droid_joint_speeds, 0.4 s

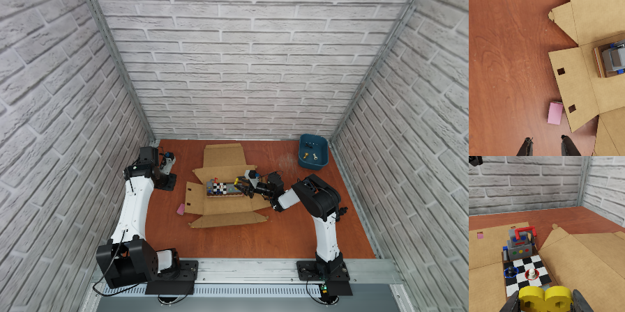R joints 31 122 47 69 -40 -6, 361 38 103, 33 94 -9, 94 -33 1, 43. L joints 10 74 70 -62 8 19, 294 327 203, 41 -7 -91, -18 -98 -1, 22. Camera -124 64 901, 63 -1 -78, 0 -100 1

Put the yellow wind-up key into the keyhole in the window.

[-0.01, 0.09, 0.00, 0.08, -0.02, -0.01, 0.66, 0.00, 0.00, 0.00, 0.00, 0.00, 0.00, 0.77]
